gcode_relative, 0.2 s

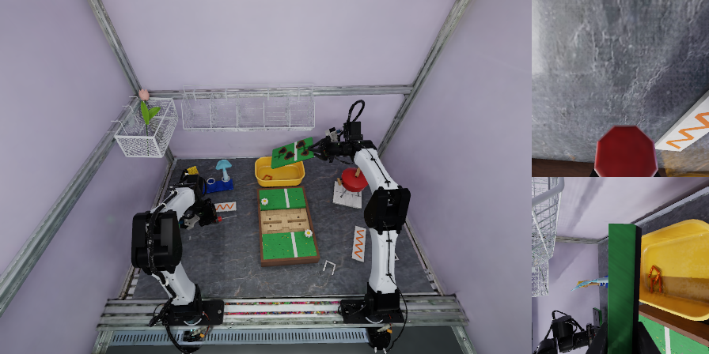R 573 -143 221, 43 79 -44, -4 -47 -88, 18. L 331 269 54, 10 -28 -96, 95 32 1, 20. Camera -118 54 877, 64 0 -77, -1 -100 -1

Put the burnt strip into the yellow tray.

T1 G91 G1 X0.1 Y0.2 Z0.3 A0.0 B0.0 C0.0 S0.0
T2 G91 G1 X-0.6 Y0.3 Z-6.7 A-0.1 B0.1 C0.2 S0.0
